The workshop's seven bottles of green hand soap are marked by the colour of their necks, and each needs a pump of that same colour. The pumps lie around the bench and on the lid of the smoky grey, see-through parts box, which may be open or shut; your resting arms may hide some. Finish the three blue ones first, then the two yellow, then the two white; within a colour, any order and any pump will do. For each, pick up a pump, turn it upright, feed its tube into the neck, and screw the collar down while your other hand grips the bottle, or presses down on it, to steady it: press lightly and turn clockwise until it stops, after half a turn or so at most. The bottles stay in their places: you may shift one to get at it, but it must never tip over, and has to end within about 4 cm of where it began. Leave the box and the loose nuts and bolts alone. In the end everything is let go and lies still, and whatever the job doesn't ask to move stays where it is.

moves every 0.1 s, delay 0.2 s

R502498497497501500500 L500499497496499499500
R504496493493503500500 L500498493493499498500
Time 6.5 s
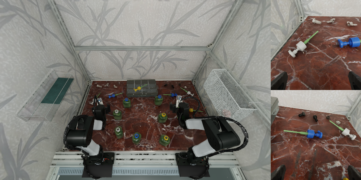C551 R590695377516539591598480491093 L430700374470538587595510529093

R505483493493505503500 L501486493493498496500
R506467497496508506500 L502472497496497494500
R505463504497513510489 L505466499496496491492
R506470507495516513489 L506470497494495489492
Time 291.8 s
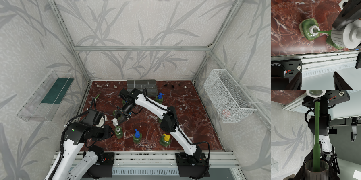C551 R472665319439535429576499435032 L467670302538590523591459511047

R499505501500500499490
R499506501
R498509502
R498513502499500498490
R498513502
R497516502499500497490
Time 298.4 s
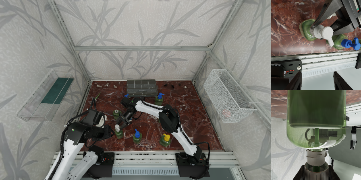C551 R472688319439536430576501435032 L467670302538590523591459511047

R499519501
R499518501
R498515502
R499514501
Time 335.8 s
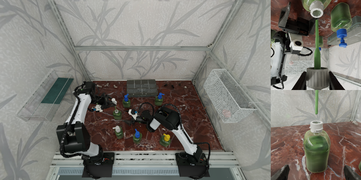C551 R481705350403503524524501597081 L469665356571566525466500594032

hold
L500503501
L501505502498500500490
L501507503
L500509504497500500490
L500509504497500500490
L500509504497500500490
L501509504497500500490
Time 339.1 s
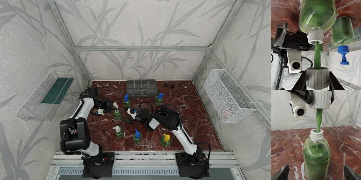C551 R478702351403499524524499597081 L469680357571566525467500594032

R492514503497501497500 L500506497
R492514503498501497500 L500506498
R492514502498501497500 L500507498
R493515502498501497500 L500508498
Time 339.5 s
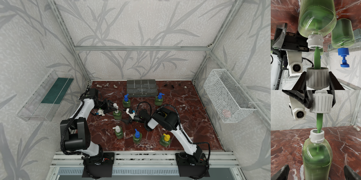C551 R475702352403499524524499597081 L469682356571566525467499594032

R492515502497500497500 L500509498
R492515502497500497500 L500510498
R492514502498501498500 L500510498
R492514501498501498500 L500511498
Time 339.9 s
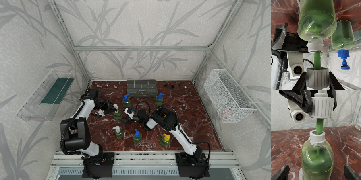C551 R473703352403499524524499597081 L469684356571566526467499594032

R492515502498501497500 L500511499
R493514502498501497500 L500511499
R493513503498501497500 L500512499
R492514503498501498500 L500514499
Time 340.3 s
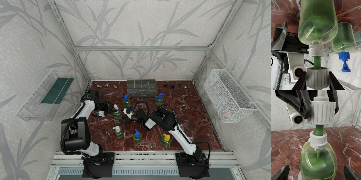C551 R470704353403499524524499597081 L469686356571566526467498594032

R492515502497501497500 L500514499
R495514501497500497500 L500514499
R498513500497501497500 L500514500
R499512500498501498500 L500513499
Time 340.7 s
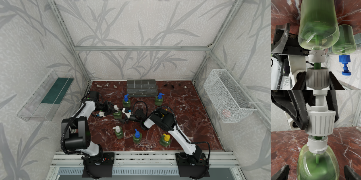C551 R468704353403499524524499597081 L469688356571566526467498594032

R500512500498501498500 L500514499
R500512500498500498500 L500514499
R500511500 L501513499
R499509500 L500510499
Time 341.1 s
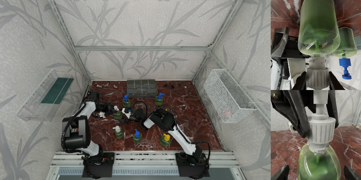C551 R468705353403500524524499597081 L469691356571565526467498594032

R500506500 L500507499
R500502500 L500506499
L501506498
L500506498
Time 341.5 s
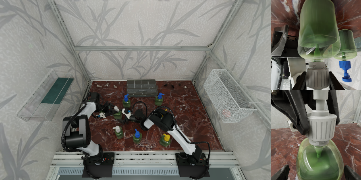C551 R468707353403501524524500597081 L469692356571565527467498594032

L500505498
L500503498
L500502498
L500502498
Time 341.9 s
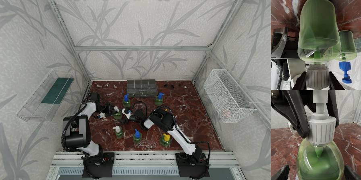C551 R468707353403502524524500597081 L469693356571565527466498594032

L500501499
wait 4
L500500499499500500529
L500500499499500500529
L500500499500500500526
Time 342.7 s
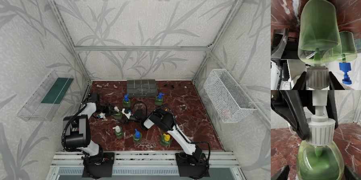C551 R468707353403502524524500597081 L469693356571565527466498594033

hold
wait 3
L495491492499502500500
L491483483498504499500
L482475480498505501500
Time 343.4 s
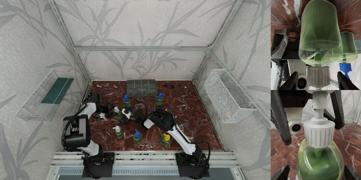C551 R468707353403502524524500597081 L469694355571566526466500594059

L475468482500504504500
L474462485504506508500
L475461485505508513500
L479463491508510519500
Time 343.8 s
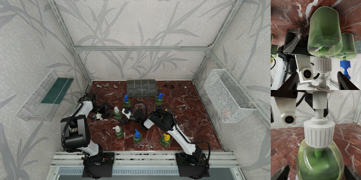C551 R468707353403502524524500597081 L462687352570568523468501595059

L482467497510510523500
L488473500511511525500
L492478502511511526500
L495482503511512527500
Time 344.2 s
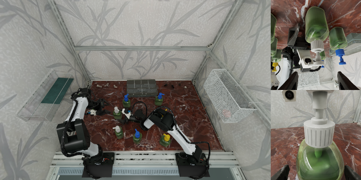C551 R468707353403502524524500597081 L457677352559577524476488596059

L495484505511511528500
L496484506512511528500
L496484508512511528500
L496485509513511529500
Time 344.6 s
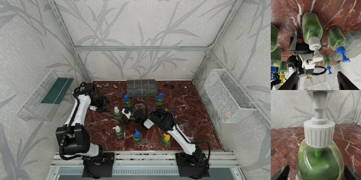C551 R468707353403502524524500597081 L459673353544587524493477597059

L495485510513510529500
L496486511513511529500
L495486513514511529500
L496488513513511529500
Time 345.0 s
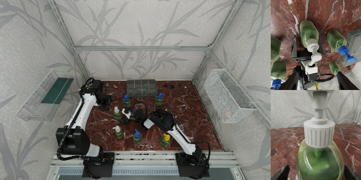C551 R468707353403502524524500597081 L462672354526593525513471595059

L496492512511511529500
L498498511509510527500
L500504511506509525500
L497504511505506519500
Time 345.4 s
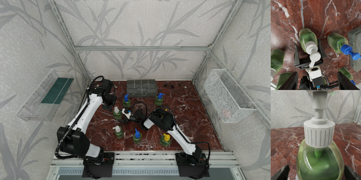C551 R468707353403502524524500597081 L465672354510595529531470590059

L495506510503504514500
L493506510502502510500
L495508509501502508500
L496509508500502507500
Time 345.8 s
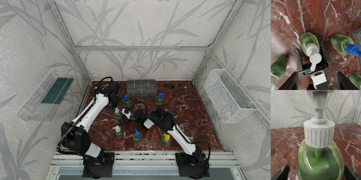C551 R468707353403502524524500597081 L467675354498596528541475588059

L498508507500503506500
L496507507500502506500
L495508507500502506500
L495508507500502506500
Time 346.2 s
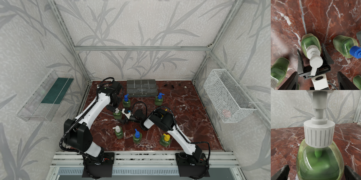C551 R468707353403502524524500597081 L468678354497597525543479588059

L495506507501502506500
L495504506501502506500
L494502506502502505500
L494501505502502505500
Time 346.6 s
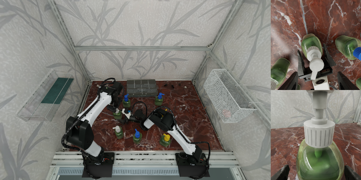C551 R468707353403502524524500597081 L468680355496597522543482588059

L493500505503501505500
L493500505503501505500
L493500505503501505500
L495499505502501504500
L496499504502501503500
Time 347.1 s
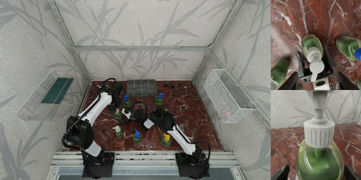C551 R468707353403502524524500597081 L467681355494597522544482588059

L498499502
L499499502
hold
hold
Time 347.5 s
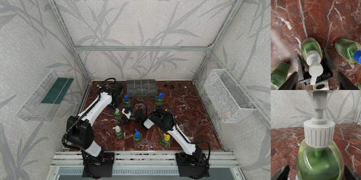C551 R468707353403502524524500597081 L466681356491597524545482587059

hold
R499503501 L501510500496500501500
R499505502 L501519500493500502500
R499505502 L501519500493500502500
R499507502500501499500 L501518499493500502500
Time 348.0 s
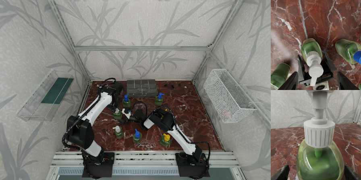C551 R468707353403502524524500597081 L466682356491597523545484588059

R499508503 L501514498495500502500
R499509503 L501514498494500502500
R499510503 L500514498495500501500
R499510503 L500512498495500501500
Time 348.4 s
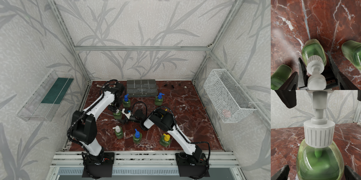C551 R468707353403502524524500597081 L467688356488598516546491588059

R499510503 L499510498496500501500
R498508503 L499510497495500501500
R498507503 L499511497495500501500
R499506503 L499511497495499501500
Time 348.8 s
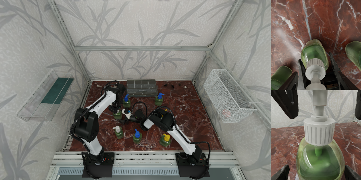C551 R468708353403502524524500597081 L467692356487598512547496588059

R500504502 L499507497496499501500
R500503501 L499504497
R500503501 L499501497
R501503500 L499500497
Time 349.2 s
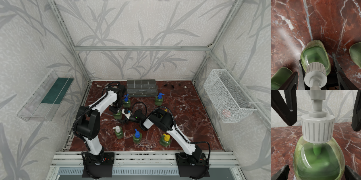C551 R467709354403502524524500597081 L467694356486599509547499588059

R501503500 L499500497
R501503500 L499500498
R501503499
R501503499
R501503499
R501503500
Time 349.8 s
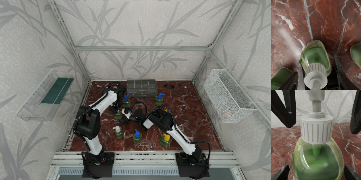C551 R467709354403502525525500597081 L467695356485599508547500588059

R501503499
R501503499
R500503499
R501503499
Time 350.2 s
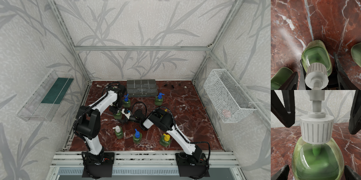C551 R467709354403502525525500597081 L466695356485599508547500588059

R501503499
R501503500
R501503499499500499463 L501500500500500499460
R500503499499500499463 L501500500500500499460
R500503499499500499480 L501500500500500500477
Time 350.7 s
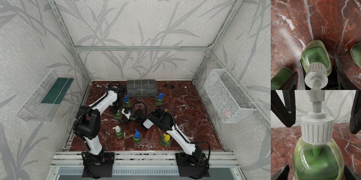C551 R467709354403502525525500597064 L467694356485599508546500589042

R501503499499500499490 L502500500501500499488
R501503499499500499490 L501500500501500499488
R501503499499500499491 L500500501501500500488
R500503499 L500502499
R500503499 L500504498499500500490
R501503499 L499504498
R501503500 L499504498
R501503500 L499504498499509501490
R500503499 L500504498499517501490
R500503499 L500504498499524501490
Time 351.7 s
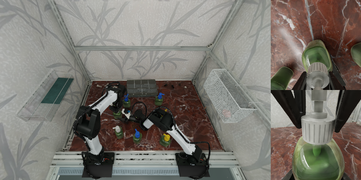C551 R467709354403502525525500597054 L467694356485599508547500588032

R501503500 L499504498499528501490
R501503500 L500504498499531500490
R500503500 L500504498499532500490
R501503500 L501504498499533500490
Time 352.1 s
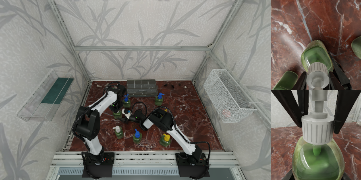C551 R467709354403502525525500597054 L467694356486599510562501578032

R500503500 L501504498499532500490
R500502500 L501504498499533500490
R500502500 L501504498500533500490
R501502500 L501504498500533500490
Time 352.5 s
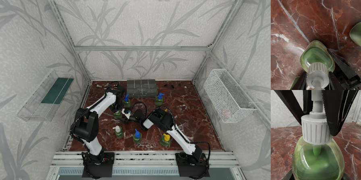C551 R467709354403502525525500597054 L467694356490599514584501554032

R500502500 L501504498500533500490
R500502500 L501503498499533500490
R500502499 L501503498500533500490
R501502500 L502503498500533501490
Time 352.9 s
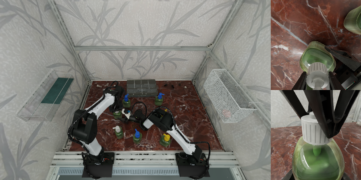C551 R467709354403502525525500597054 L467695356495599516596501529032

R501502500 L502503498500534501490
R500502499 L501503498500534501490
R500502500 L501503498501534500490
R500502500 L502503498501534500490
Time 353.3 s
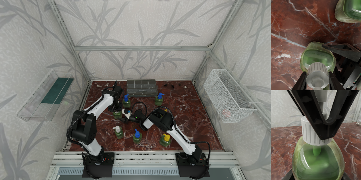C551 R467709354403502525525499597054 L467695355499599516600501501032

R500502500 L502503498501534500490
R500502500 L502503498501535501490
L501502498501535501490
L501502498502535501490
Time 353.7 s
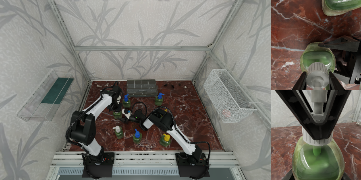C551 R467709354403502525525499597054 L467695355504599515596500473032

L501502498502535501490
R500502500 L501502498502535501490
R500502500 L501502499502535501490
R500500500500500500490 L500500500500500500490
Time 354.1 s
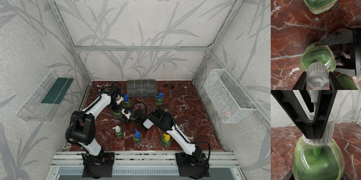C551 R467709355404502526526499596054 L467695356509599514587499450032

R500500500500500500490 L500500500500500500490
R499499499
R499498499
R499497500
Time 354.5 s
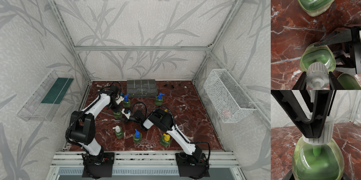C551 R467709355404502528528499596054 L467695356511598515585499447032

R499496500
R499495500
R499495500
R499494500
R499493501
R499493501
R499493500 L500500500500500500519
R498493500 L500500500500500500519
R498493500 L500500500500500500515
R498493501
